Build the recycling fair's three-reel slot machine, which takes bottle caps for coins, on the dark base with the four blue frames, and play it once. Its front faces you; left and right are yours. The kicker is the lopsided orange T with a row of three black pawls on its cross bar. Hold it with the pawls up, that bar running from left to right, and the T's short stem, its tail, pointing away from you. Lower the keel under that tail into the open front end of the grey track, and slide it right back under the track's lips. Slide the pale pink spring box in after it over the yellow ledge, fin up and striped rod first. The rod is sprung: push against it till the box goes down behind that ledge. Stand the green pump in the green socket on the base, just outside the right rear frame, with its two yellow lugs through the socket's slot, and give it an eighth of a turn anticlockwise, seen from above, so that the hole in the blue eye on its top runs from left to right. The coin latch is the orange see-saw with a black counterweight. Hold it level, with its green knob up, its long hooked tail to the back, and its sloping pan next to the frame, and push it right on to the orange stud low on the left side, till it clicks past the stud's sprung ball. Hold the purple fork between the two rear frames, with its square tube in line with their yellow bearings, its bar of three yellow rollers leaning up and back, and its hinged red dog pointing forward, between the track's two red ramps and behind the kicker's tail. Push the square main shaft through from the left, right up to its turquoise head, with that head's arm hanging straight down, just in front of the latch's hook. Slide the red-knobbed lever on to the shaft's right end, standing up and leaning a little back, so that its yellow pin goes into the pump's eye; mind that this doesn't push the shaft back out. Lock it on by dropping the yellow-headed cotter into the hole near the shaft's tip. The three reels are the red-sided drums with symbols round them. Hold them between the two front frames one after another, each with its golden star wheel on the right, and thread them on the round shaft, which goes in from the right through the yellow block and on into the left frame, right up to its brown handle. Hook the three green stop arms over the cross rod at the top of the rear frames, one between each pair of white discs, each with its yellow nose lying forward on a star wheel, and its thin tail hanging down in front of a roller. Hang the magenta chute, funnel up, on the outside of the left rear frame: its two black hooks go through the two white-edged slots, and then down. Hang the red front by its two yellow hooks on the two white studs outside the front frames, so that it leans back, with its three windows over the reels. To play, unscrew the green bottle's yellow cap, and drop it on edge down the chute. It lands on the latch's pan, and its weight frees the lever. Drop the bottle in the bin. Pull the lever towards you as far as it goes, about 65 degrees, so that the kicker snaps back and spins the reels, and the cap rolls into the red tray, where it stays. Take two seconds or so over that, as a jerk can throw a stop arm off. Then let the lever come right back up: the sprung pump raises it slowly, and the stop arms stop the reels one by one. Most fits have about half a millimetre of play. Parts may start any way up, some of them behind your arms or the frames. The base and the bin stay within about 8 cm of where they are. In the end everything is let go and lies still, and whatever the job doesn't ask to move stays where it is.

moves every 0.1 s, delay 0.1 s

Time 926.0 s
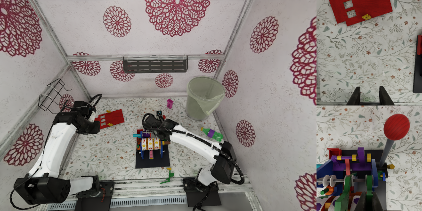C549 R503672343496584554600501505008 L410666341500595531600499503025

R498502498
R499501499
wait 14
R500501499500500499514
R500501499500500499514
R500500501501500499509
R499499503
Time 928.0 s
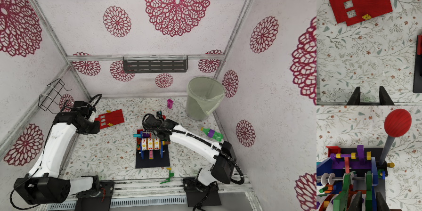C549 R503673342497585552600501506021 L410666341500595531600499503025

R499498503
R499498503
R499498503
R499497503
R500498503
R500498503
R500498503
R500498502
hold
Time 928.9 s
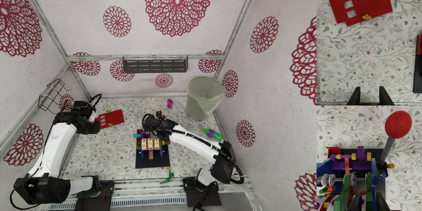C549 R503673343497584554600500506022 L410666341500595531600499503025

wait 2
R500497498
R500494496
R500485491
R501477486
R502468480499499500500
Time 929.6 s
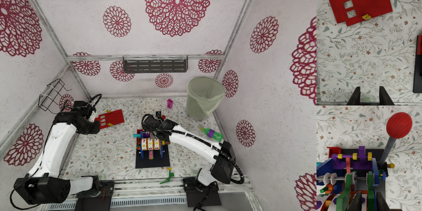C549 R502670341496584554600500507022 L410666341500595531600499503025

R506465476499499500500
R509474471497492497500
R512483468495486494500
R513492466494480492500
R510498465492476491500
